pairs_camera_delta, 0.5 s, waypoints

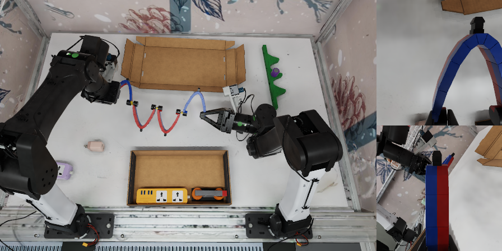R 49 -32 803, -98 -20 4, 8 -21 97, 18. L -248 -85 809, 3 21 98, 98 18 -7, 13. Camera 847, 2 -38 -92

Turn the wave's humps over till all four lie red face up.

R: position x=-11 y=+3 z=+6 rotation rx=+17.1 ry=+3.8 rz=-1.8 grip=-18 | L: position x=+5 y=+0 z=-3 rotation rx=+0.8 ry=-1.5 rz=-0.5 grip=-13
